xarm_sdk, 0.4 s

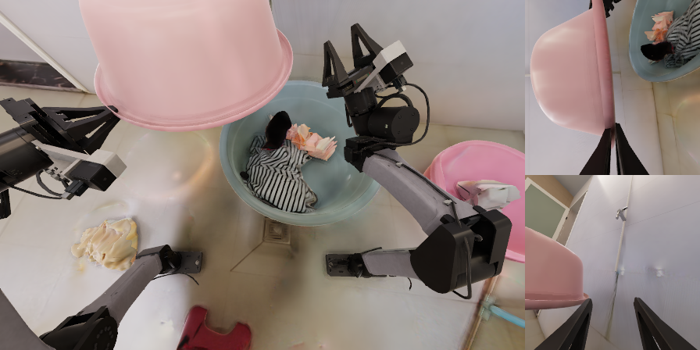R 425 -149 497, 60 48 64, 49 -85 19, 57. L 252 251 490, 78 -58 -26, -23 12 -97, 7. Camera 56 -3 728, 37 2 -93, 2 -100 -1
right.set_servo_cartesian([425.0, -148.5, 496.8, 16.2, -47.9, -162.4])
right.set_gripper_position(523)
left.set_servo_cartesian([251.9, 251.5, 490.2, -104.9, -2.3, -126.1])
left.set_gripper_position(64)

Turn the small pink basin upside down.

right.set_servo_cartesian([386.5, -190.4, 507.4, 12.0, -51.1, -166.6])
right.set_gripper_position(529)
left.set_servo_cartesian([274.1, 289.8, 470.0, -99.6, 0.8, -119.7])
left.set_gripper_position(0)
